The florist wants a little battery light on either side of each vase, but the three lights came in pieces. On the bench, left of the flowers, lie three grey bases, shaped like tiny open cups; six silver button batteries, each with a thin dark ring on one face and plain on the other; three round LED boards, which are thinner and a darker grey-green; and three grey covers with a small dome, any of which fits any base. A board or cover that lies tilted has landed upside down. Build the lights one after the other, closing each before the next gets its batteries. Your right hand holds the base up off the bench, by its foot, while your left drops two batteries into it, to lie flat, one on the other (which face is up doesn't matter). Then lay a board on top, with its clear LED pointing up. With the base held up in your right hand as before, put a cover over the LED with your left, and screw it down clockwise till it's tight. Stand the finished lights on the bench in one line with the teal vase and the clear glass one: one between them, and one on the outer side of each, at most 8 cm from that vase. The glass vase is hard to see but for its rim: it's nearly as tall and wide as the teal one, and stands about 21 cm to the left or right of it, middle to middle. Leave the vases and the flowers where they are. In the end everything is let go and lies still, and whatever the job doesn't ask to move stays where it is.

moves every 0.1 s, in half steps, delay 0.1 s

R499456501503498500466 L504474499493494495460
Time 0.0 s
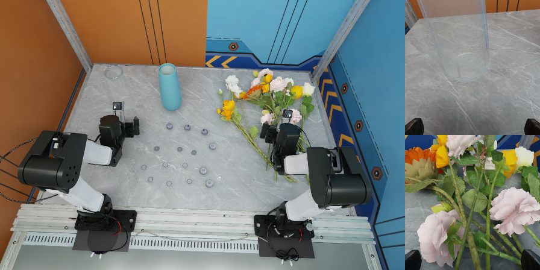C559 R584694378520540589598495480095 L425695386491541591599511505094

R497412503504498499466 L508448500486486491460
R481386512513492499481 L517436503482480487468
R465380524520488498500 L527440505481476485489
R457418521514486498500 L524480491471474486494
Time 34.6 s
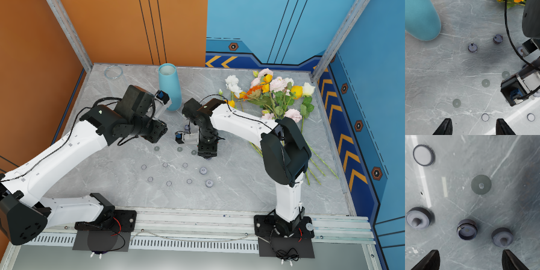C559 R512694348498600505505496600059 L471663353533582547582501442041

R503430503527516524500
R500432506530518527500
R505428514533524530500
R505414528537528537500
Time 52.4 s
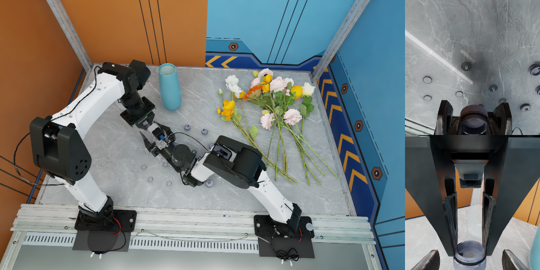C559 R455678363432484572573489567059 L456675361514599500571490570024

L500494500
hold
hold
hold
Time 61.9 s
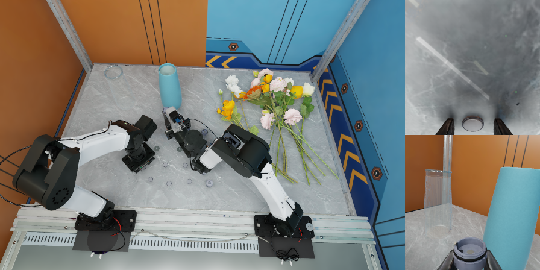C559 R471678382445484582584489554025 L449709337500600501572500569026

L501508501500500500485
L501508501500500500493
L501508501500500500493
L501508501500500500493
L501508501
L501508501
L501508501
L501508501
L501508501
L501508501
L501508501
L501508501
L501508501
L501508501
L501508501
L501508501
L501508501
L501478501
L501448504500500497490
L504420507
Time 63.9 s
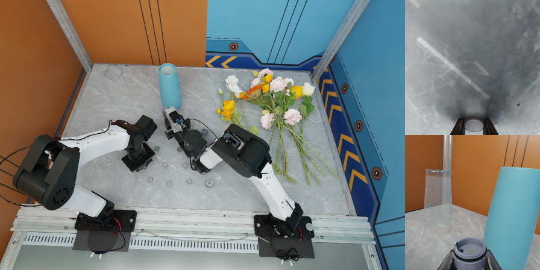C559 R471678382445484582584489554026 L449709337499600500572501569018

L506396516502500493490
L508390514500500492490
L504394507496500490490
L504398502493502490490
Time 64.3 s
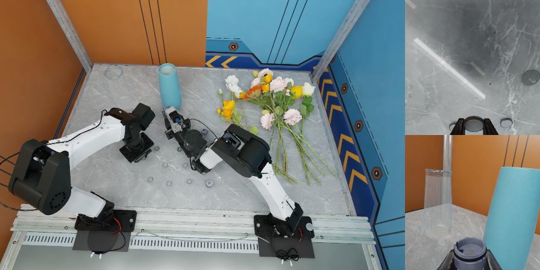C559 R471678382445484582584489554026 L450694342502600503571496570018

L506396503493502490490
L507396505495504488490
L508400509495504488490
L510406510490504490490
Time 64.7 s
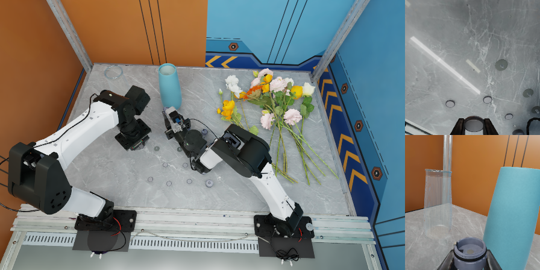C559 R471678382445484582584489554026 L451679347506600505571492570018

L511412512490502490490
L515426527490502490490
L515440540492502488490
L517456539490504490490
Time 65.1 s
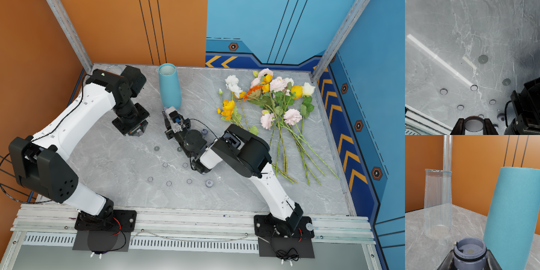C559 R471678382445484582584489554026 L453668354510599504571491570018

R480498478500494500490 L517484533492504491490
R459500456500488500490 L520504525493504493490
R458500455500488500490 L516508515496502493490
R451498444500484500490 L514500509499502493490
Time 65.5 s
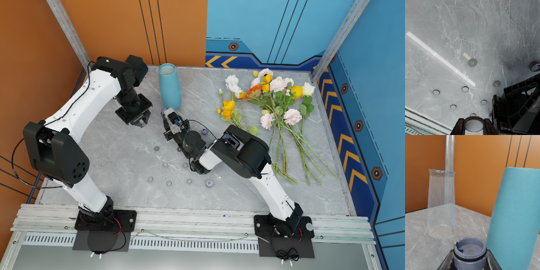C559 R467678378442484580582489557026 L454670360510599499571494570018

R457498447500486500490 L512486508503502492490
R459498450500486500490 L510484505505502493490
R469498463500490500490 L508482503505500493490
R476498468500492500490 L508484503505500493490
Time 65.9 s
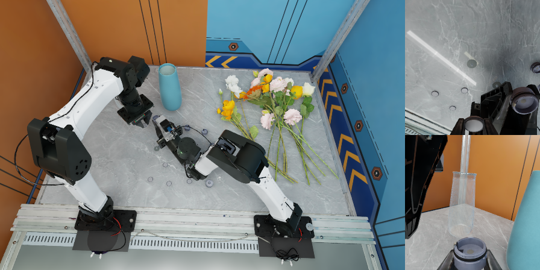C559 R461678370437484576578489562026 L455670360511599499572493569018

R480498472500492500490 L508484503505500493490
R478498471500492500490 L507484502503500494490
R480498472500492500490 L506484503
R481498474500494500490 L503488500
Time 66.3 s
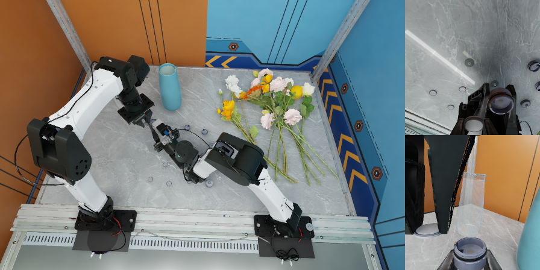C559 R458678367435484574576489564026 L456669361513599500571490569018

R482498478500494500490 L500494497
R484498480 L497498494
R485498481500494500490 L497498494
R487498483 L497498494
